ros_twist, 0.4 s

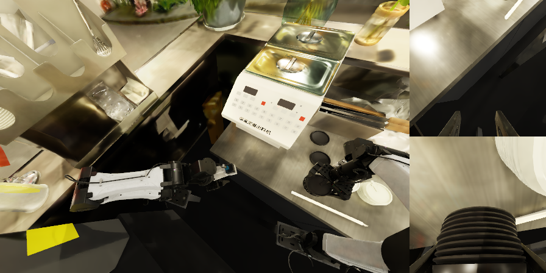R 227 -328 78, -20 14 -97, -58 -82 0, 88. L 141 49 128, 30 -62 -73, -90 -44 0, 42. Camera 34 15 729, 40 27 -88, 30 -94 -15

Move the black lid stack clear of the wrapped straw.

right_twist: {linear: {x: 0.034, y: 0.012, z: -0.005}, angular: {x: 0.01, y: 0.02, z: -0.01}}
right_gripper: {position: 0.078}
left_twist: {linear: {x: 0.000, y: 0.000, z: 0.000}, angular: {x: 0.00, y: 0.00, z: 0.00}}
left_gripper: {position: 0.042}
